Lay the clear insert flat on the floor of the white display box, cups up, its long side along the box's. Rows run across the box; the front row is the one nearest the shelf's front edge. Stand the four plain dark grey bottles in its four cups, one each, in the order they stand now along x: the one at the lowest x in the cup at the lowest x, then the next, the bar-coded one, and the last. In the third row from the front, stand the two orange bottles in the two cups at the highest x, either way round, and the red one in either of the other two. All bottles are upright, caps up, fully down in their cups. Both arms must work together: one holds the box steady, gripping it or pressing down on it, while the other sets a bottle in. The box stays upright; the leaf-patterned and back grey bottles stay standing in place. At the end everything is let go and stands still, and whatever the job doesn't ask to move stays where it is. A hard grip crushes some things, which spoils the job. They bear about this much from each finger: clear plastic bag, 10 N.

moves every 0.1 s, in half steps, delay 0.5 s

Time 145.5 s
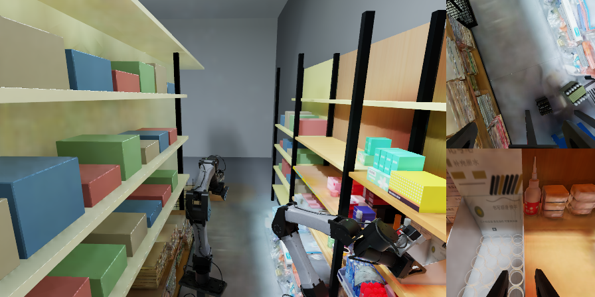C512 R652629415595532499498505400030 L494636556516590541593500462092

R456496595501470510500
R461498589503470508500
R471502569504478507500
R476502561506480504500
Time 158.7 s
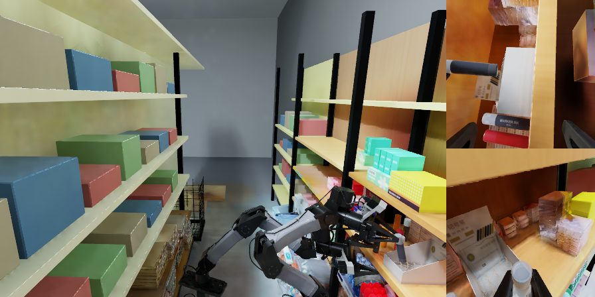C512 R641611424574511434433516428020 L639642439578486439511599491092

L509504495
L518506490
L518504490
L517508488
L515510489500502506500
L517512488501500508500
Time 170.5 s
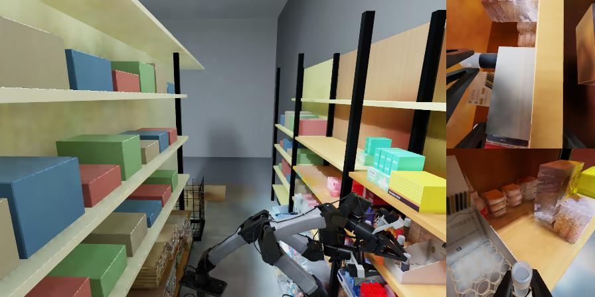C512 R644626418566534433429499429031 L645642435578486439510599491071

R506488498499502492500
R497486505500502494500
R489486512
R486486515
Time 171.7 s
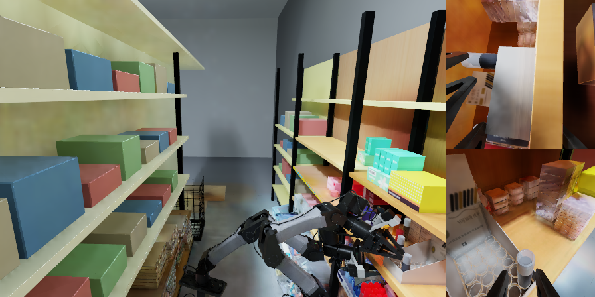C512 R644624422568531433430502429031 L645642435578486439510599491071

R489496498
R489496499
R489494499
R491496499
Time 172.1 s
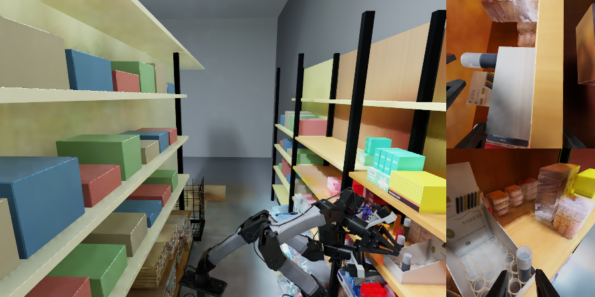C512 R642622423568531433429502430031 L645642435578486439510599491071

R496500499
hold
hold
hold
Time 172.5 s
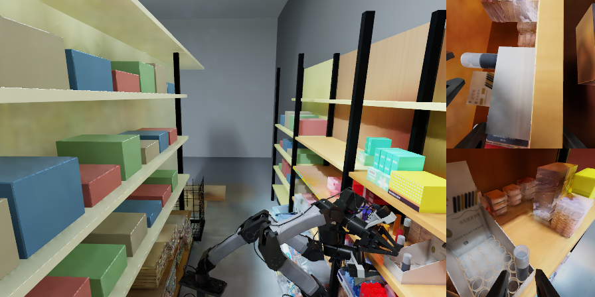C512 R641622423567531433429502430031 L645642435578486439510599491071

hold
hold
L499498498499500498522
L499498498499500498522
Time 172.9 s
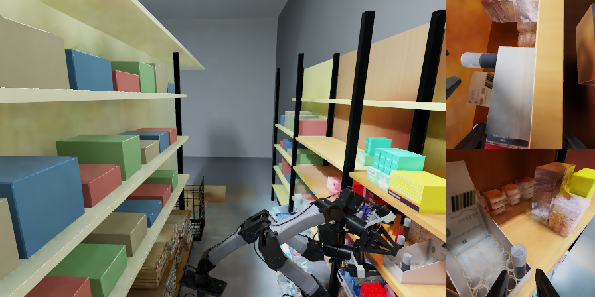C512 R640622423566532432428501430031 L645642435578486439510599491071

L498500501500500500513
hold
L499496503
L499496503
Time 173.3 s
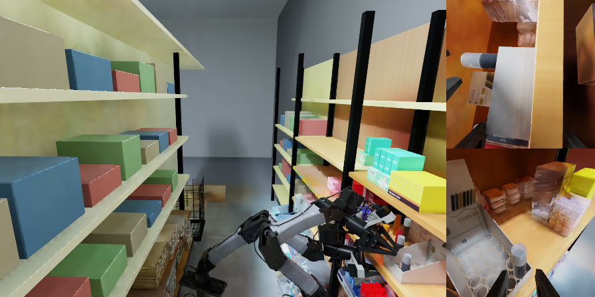C512 R640622423566532432428501430031 L645642435578486439510599491079

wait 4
L488490508499502496500
L477484512497504492500
L467484520497504492500
L458480520499506492500
R493494504497500497500 L445482531502506499500
R486490509 L439496544504508507500
R487488523496490493500 L431496559509506514500
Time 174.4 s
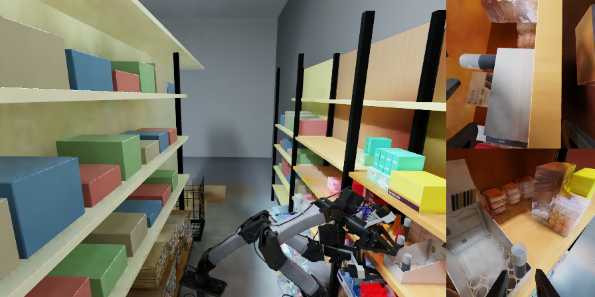C512 R640622423566532432428501430031 L645643435578486439510599491091

R485490530495482491500 L430488568510506516500
R486496532493478492500 L431486565512506517500
R487504532494476494500 L427488565513504519500
R493514534491476499500 L424498564511504521500
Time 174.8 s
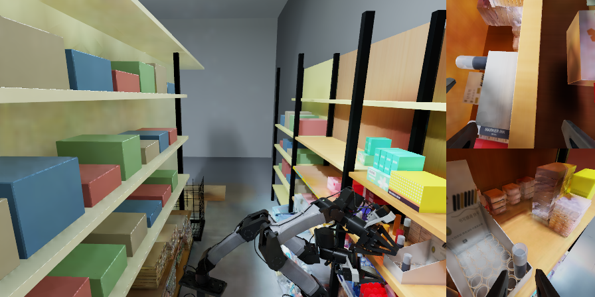C512 R641622424568531433430501429031 L640650437578491438505600492092

R500518538490474501500 L422506564512504523500
R501522542490474501500 L421504565510502522500
R498520539491474499500 L419502567510502522500
R496518537493474498500 L418502564510502522500
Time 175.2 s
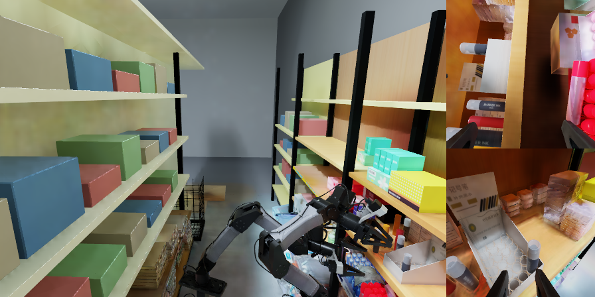C512 R638618430578525442439506421031 L631649448579500439496600495092

R495516535493474498500 L418498564507502521500
R496516537493474498500 L414502563507500521500
R498516539493476498500 L414506559505500521500
R500522544491474499500 L414506557505500521500
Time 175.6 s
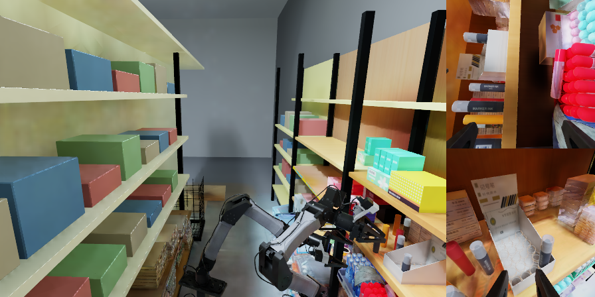C512 R638618437587522455453506412031 L622650459580512441485599499092

R501524548491474499500 L412506557503498522500
R502528550491474499500 L412508557503498522500
R503528546491480499500 L411508555501498521500
R505530540490484501500 L411508555501496521500
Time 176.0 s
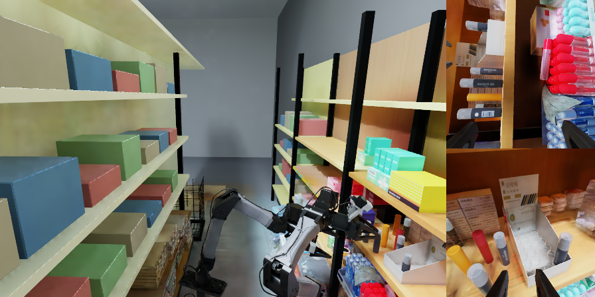C512 R636618443593519470468507406031 L612649470581520445476597501092

R505530534488488502500 L410512552499496522500
R505524521491494503500 L409510550499496522500
R504522513491496503500 L409510550499494522500
R504520507492500503500 L410512545497494522500
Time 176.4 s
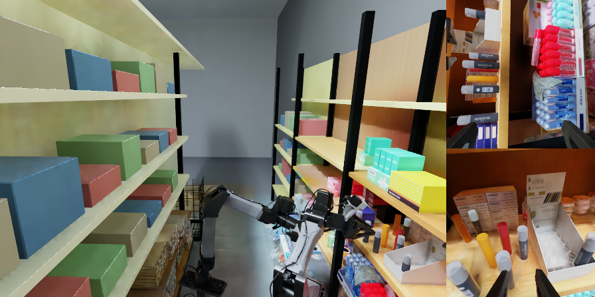C512 R636620451597517484483506402031 L602647481582528450469595501092

R504520507492500503500 L408512546496494520500
R504520507492500503500 L407512544494492521500
R504520507492498503500 L410514541494492521500
R504518507492498503500 L419510534493492517500
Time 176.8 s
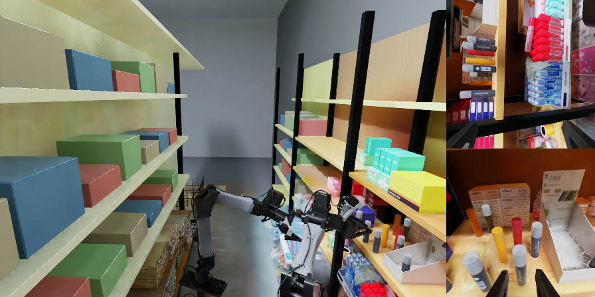C512 R636621454598517489488504401031 L592645492584534458462593499092

R501510504 L429508528492492515500
L439502520493494511500
L448498514494496508500
L454494507495498504500
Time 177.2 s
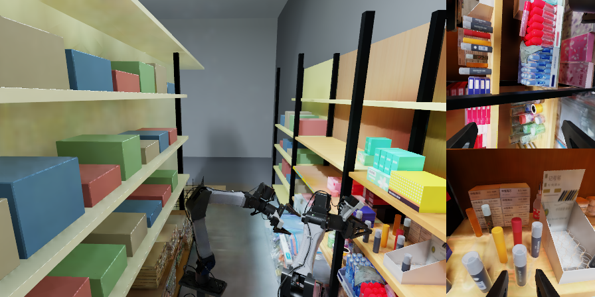C512 R637623455598517488487503401031 L582644504585540467456590495092

L462492500
L468488498496502499500
L471486495
L472484497497502499500
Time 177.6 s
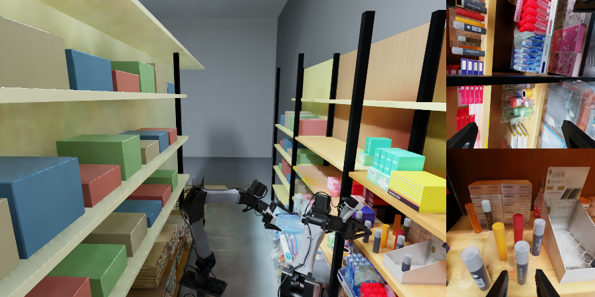C512 R637624455598517488488500401031 L575645511585545474451587490092

L472480497
L473476496499502496500
L476474498498502494500
L478474493498504494500
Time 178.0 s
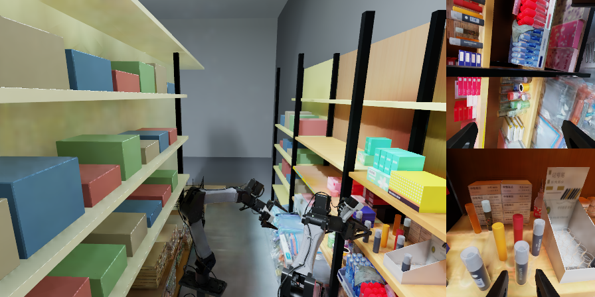C512 R637624455598517488488500401031 L572645514585547477450586488092

L482474489498506494500
L482476485498506494500
L482476485498506494500
L482476485498506494500
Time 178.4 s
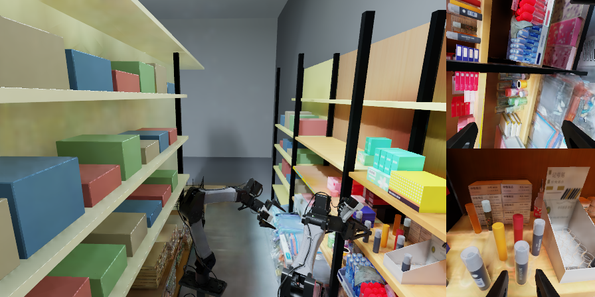C512 R637624455598517488488501401031 L571646516585548479449585486092

L484476484498506494500
L487480486498506494500
L492488490499506496500
L496496495
hold
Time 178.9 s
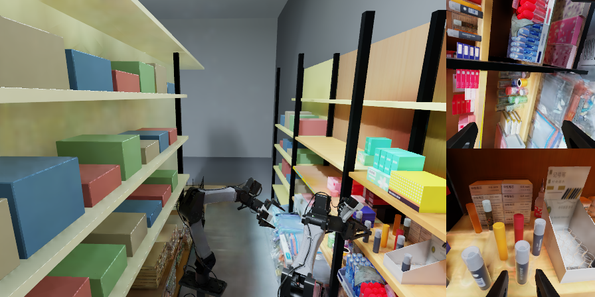C512 R637624455598517489488501401031 L570645516586547479450585486092

hold
hold
hold
hold
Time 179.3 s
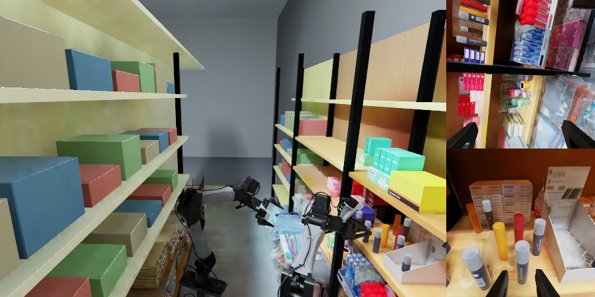C512 R637624455598517489488501401031 L568642514586545476452586487092

R512502498
R524504496
R523502499
R523496507
R522492516501490497500
R525492511501494497500
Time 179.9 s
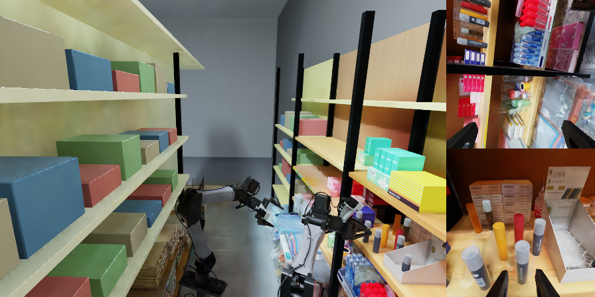C512 R637624455598517489489501401031 L568642514586545476452587487092

R520492510501494497500
R522494514501492497500
R523496513499494498500
R527496512
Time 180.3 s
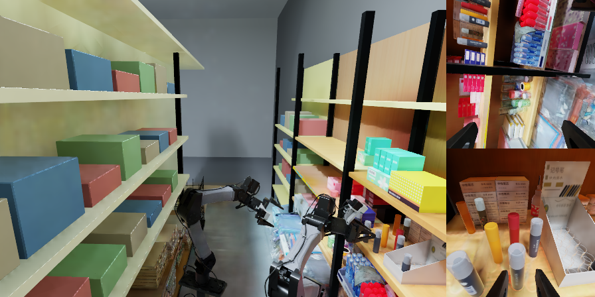C512 R640626453597519486486500401031 L568642514586545476452587487092

R523496513
R519496513
R513494513
R511494509
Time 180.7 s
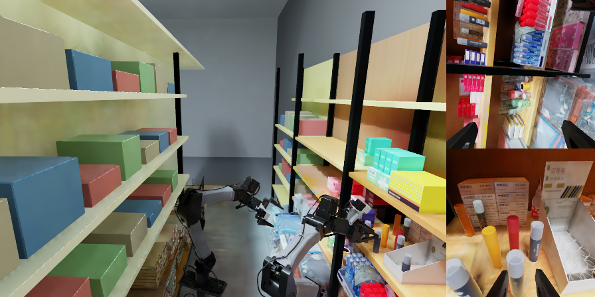C512 R642626452597518486486501401031 L568642514586545476452587487092

R511494507
R511494507
R508496506
R506496504
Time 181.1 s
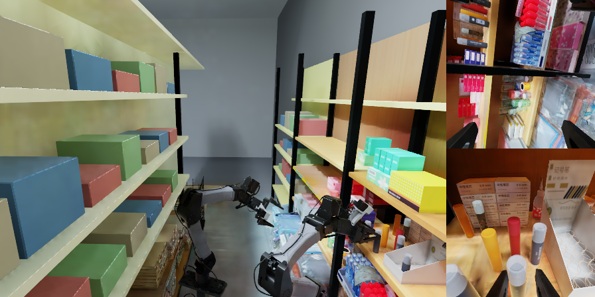C512 R644626453598518487487501401031 L568642514586545476452587487092

R501496502
hold
hold
hold
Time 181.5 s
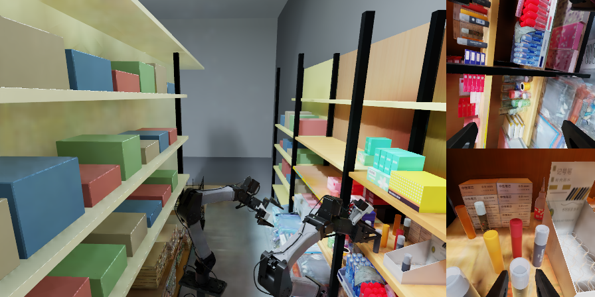C512 R645626454598518488488500401031 L568642514586545476452587487092

R499500498500500500470
R499500498500500500470
R500500500500500500481
R499500498500500500481
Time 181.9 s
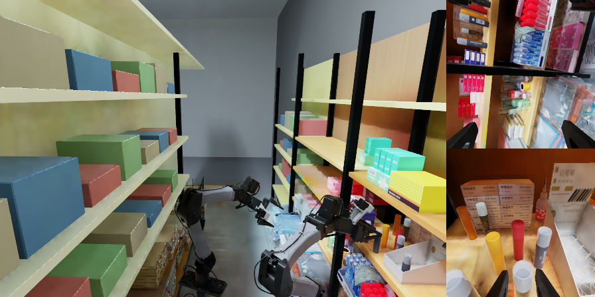C512 R646625454598517488488501401031 L568642514586545476451586487092

R499500498500500500481
hold
hold
R495488491499506498490
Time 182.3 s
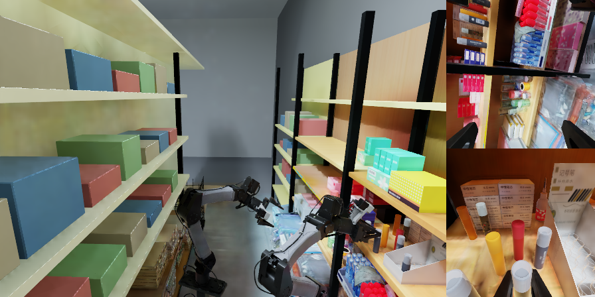C512 R646625454598517488488501401020 L568642514586545476451586487092

R490476482499512496490
R485456474498520488490
R483436461499528479490
R477422451504536473490
R475412439508542468490
R473412438514544468490
R472418436518546471490
R472428436519546475490
R476438436518546479490
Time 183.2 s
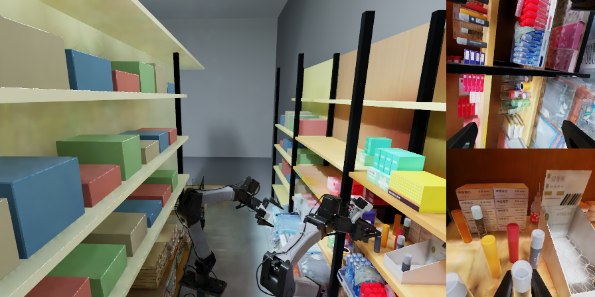C512 R645622452597512480480499402020 L568642514586545476451586487092

R483456436514546487490
R489470436512546492490
R495486436506542498490
R499494448504534501490
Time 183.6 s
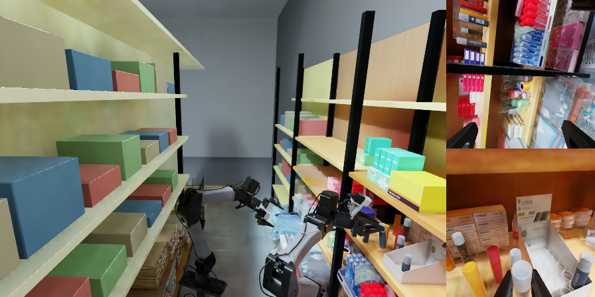C512 R643613445592501462462507408020 L568642514586545476451586487092

R499498458504526501490
R499496473504516499490
R497496478504514499490
R497496480504512499490
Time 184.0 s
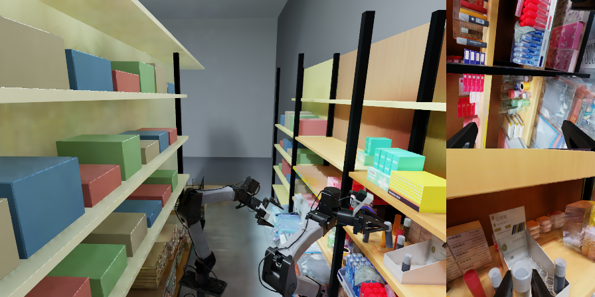C512 R642610436582500443443511419020 L568642514586545476451586487092

R497498480504512499490
R499498479502512499490
R498500482503512501490
R499500485502508499490
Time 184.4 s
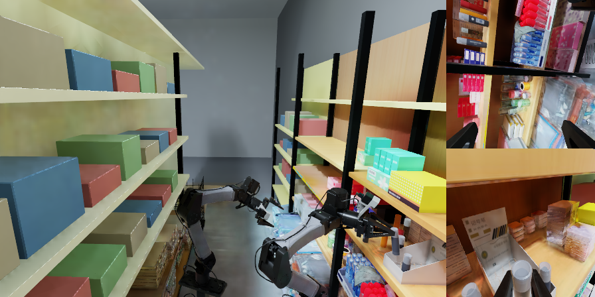C512 R643611431574501433433510426020 L568642514586545476451586487092

R500498494
R499496496
hold
hold
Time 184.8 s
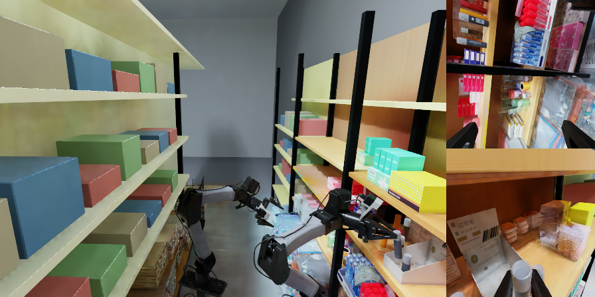C512 R643612428570501428429509431020 L568642514586545476451586487092

hold
hold
hold
hold
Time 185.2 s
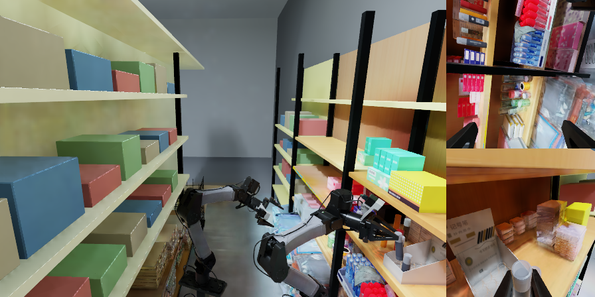C512 R643612427569502427427508432020 L568642514586545476451586487092

R497496499
R497496499
R497496499
hold
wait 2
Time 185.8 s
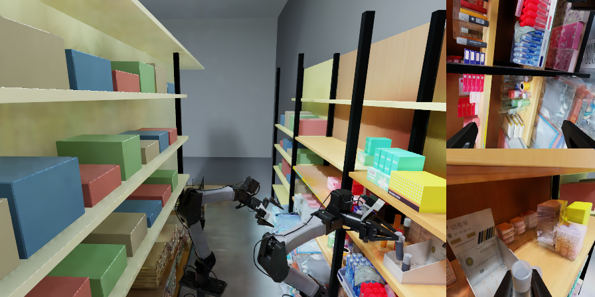C512 R644612427569502427427510432020 L568642514586545476451586487092

hold
R501504496
R504508492
R505508490
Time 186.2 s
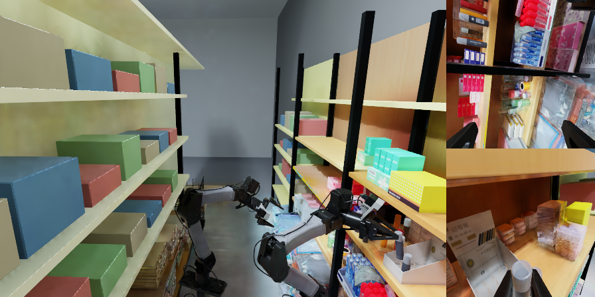C512 R643611427569501427427511432020 L568642514586545476451586487092

R508510491
R508518497
R507526502496496501490
R506534506496496501490
R506540506494496500490
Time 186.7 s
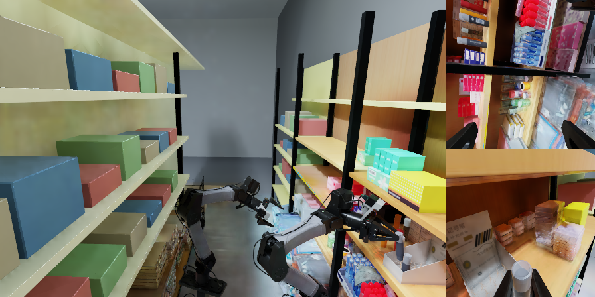C512 R643611425567502426426510434020 L568642514586545476451586487092

R506536506494496500490
R506532504493496498490
R506526504494498500490
R506526504494498502490
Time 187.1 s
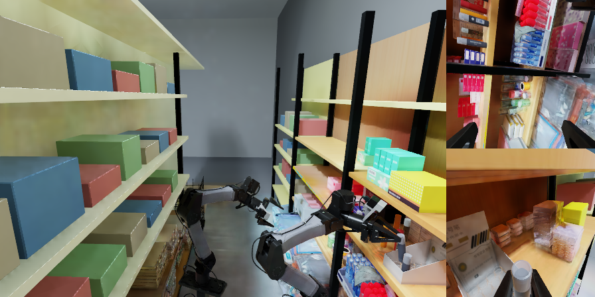C512 R644613424567502426426509434020 L568642514586545476451586487092

R503524503
R503524501495498504490
R501526502496498506490
R501528502496498506490
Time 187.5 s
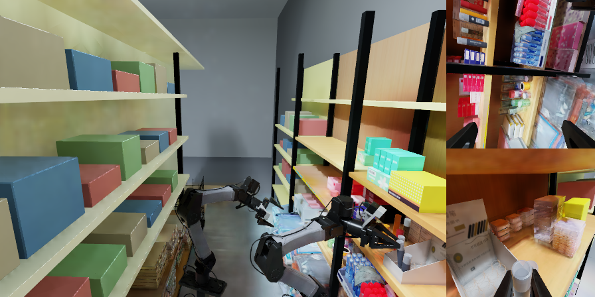C512 R644619425567501426426507433020 L568642514586545476451586487092

R498526501496498508490
R496526501497498510490
R494522500497498510490
R492520501497498510490
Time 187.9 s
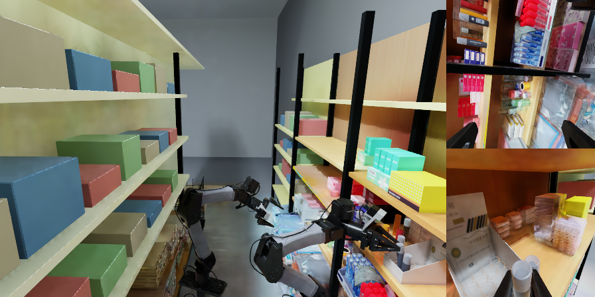C512 R644621425567501426426505433020 L568642514586545476451586487092

R490516501499498509490
R488512502500498506490
R491512503499500509490
R496512506499500509490
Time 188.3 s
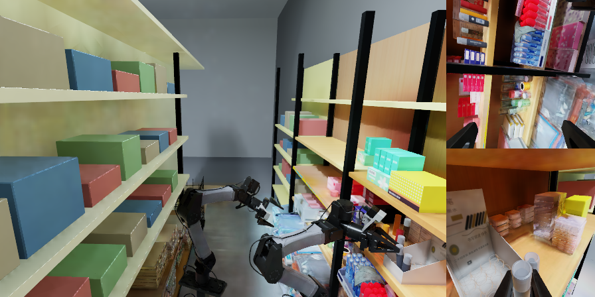C512 R644622424567502426426503433020 L568642514586545476451586487092

R499512509499500509490
R501512510498500507490
R504512511498502507490
R504512511499502509490
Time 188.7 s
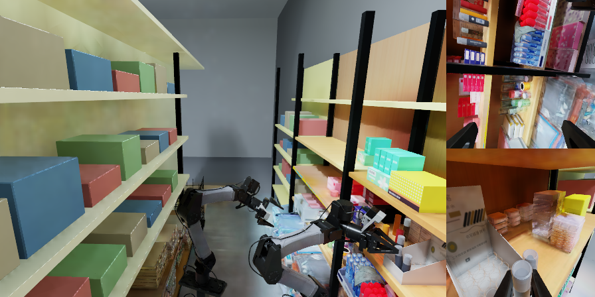C512 R643622424567503426426502433020 L568642514586545476451586487092

R505514509501500508490
R503516503503500509490
R500518500503500508490
R501520497503500509490
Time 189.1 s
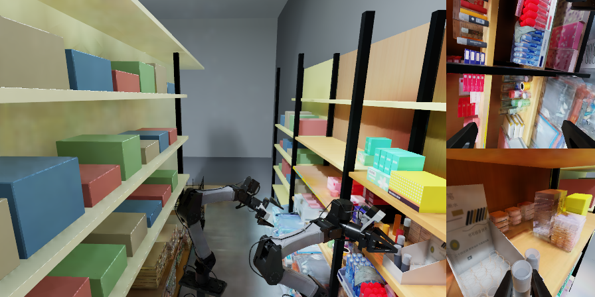C512 R643622425568504426426502432020 L568642514586545476451586487092

R502520499503500509490
R503522497504498511490
R503522497504498511490
R503524497504498511490
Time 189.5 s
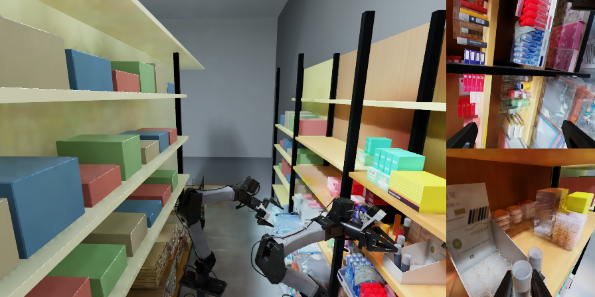C512 R643622426567506426426502433020 L568642514586545476451586487092

R508524497501498510490
R509522497501498510490
R509522497499498511490
R509524497499498511490
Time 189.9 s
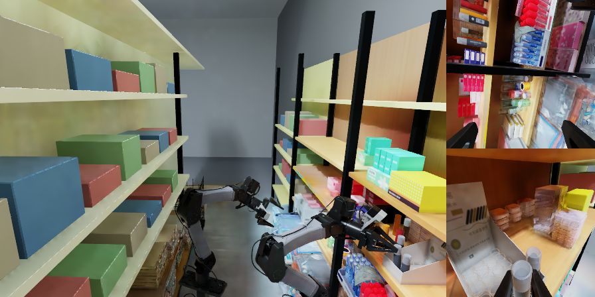C512 R643622425567509426426504433020 L568642514586545476451586487092

R512524498499498511490
R512524498501496510490
R511524501499496511490
R510524503499496511490
